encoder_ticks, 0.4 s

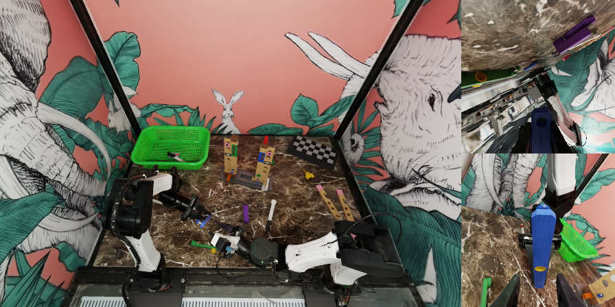R joints 83 92 29 59 24 -28, 126 101 189, 54 84 -7, 76 -44 48, 38. L joints -4 102 53 -67 62 -31, 204 140 109, -28 -87 -41, 76 -46 46, 19. Camera -122 54 879, 64 0 -77, 1 -100 1
2993,3090,2376,2721,2325,1731,38,2002,3209,2654,1291,2757,1694,19

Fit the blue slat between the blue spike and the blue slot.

2993,3090,2379,2730,2325,1729,37,2002,3199,2646,1296,2757,1683,0
